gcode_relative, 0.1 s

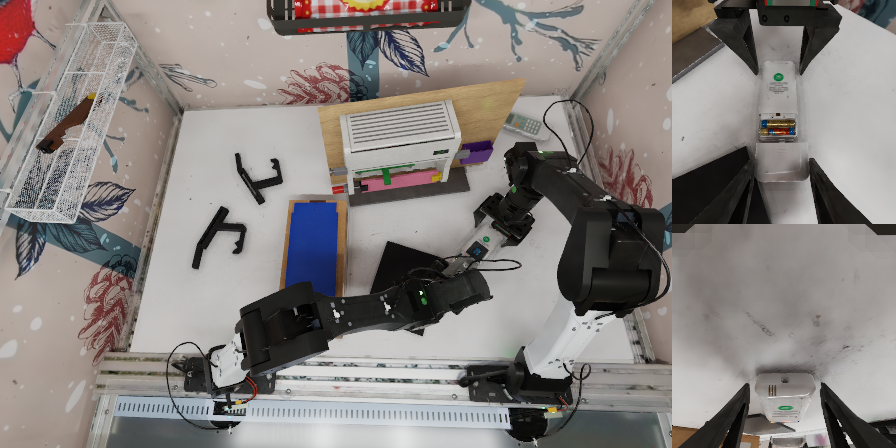R 329 -290 17, -15 15 -98, -69 -73 0, 69. L 220 -196 41, 51 -48 -72, -68 -74 1, 54. Camera 0 5 853, 39 8 -92, 3 -100 -8

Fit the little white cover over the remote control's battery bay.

T1 G91 G1 X0.9 Y-0.6 Z0.9 A-0.4 B-0.1 C0.0 S68.8
T2 G91 G1 X-0.6 Y-0.9 Z-0.4 A0.3 B-0.3 C-0.2 S49.4
